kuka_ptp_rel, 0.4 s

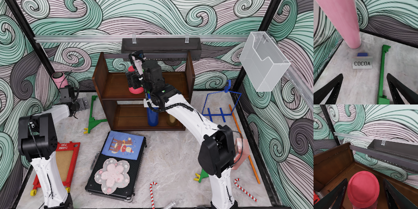R joints 36 115 112 -10 5 2, 503 40 374, 84 49 -21, 50 -87 -2, 78. L joints 8 123 85 -7 -8 -8, 554 408 89, 68 24 -70, 34 -94 1, 96. Camera -127 -54 880, 65 0 -76, -1 -100 -1

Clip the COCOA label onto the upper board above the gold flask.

R: PTP_REL {A1 0.05, A2 -0.10, A3 -0.13, A4 0.18, A5 0.18, A6 0.01}
R: GRIP(79.5)
L: PTP_REL {A1 -0.04, A2 -0.02, A3 -0.47, A4 0.57, A5 -0.11, A6 -0.01}
L: GRIP(96.0)
